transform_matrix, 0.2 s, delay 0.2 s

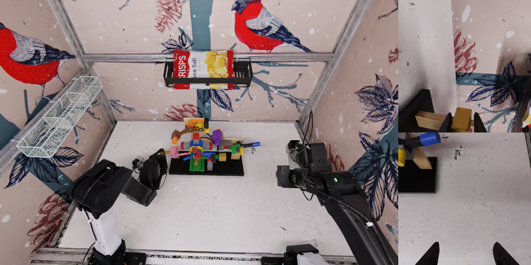R 247 -289 213, 60 0 -80, -1 -100 0, 56. L 426 201 103, 99 0 -16, 16 0 99, 22. Camera -120 -6 802, 70 4 -72, 3 -100 -2
right matrix: 0.800 -0.009 0.600 0.247 -0.009 -1.000 -0.003 -0.289 0.600 -0.003 -0.800 0.213; gripper: 0.056
left matrix: 0.004 0.164 0.986 0.426 1.000 0.005 -0.005 0.201 -0.006 0.986 -0.164 0.103; gripper: 0.022

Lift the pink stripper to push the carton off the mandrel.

right matrix: 0.796 -0.009 0.605 0.249 -0.009 -1.000 -0.003 -0.290 0.605 -0.004 -0.797 0.214; gripper: 0.057
left matrix: -0.004 0.172 0.985 0.426 0.999 -0.047 0.013 0.200 0.048 0.984 -0.172 0.103; gripper: 0.020
